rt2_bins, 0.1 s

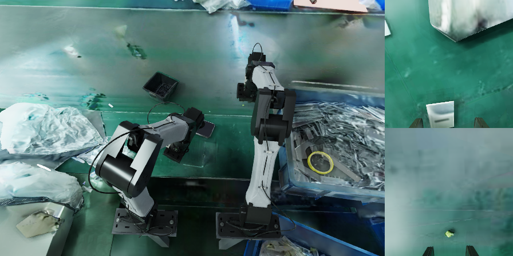R 510 -198 42, 24 0 -97, -6 -100 -1, 29. L 250 93 29, 13 22 -97, 92 -39 4, 45. Camera -132 13 835, 52 2 -85, 4 -100 0

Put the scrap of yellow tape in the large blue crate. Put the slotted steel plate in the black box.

0 128 128 126 128 128 128 174 128 128 126 128 128 128 132
